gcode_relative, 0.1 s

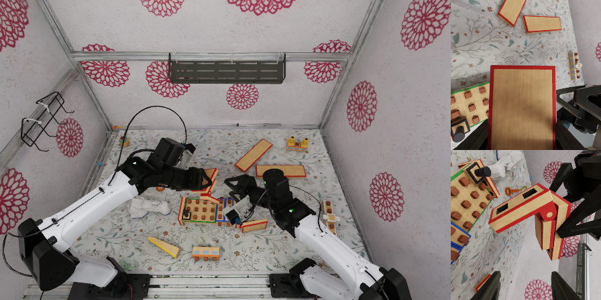R 252 -73 221, 48 79 -38, 26 28 92, 55. L 265 22 235, 27 -60 -75, -28 -80 54, 63. Camera -130 -65 890, 63 1 -77, 0 -100 -1

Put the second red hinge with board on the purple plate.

T1 G91 G1 X0.0 Y0.0 Z0.0 A-0.1 B-0.1 C-0.1 S56.3
T2 G91 G1 X-0.7 Y-0.6 Z-1.3 A0.3 B-0.7 C-1.4 S21.8
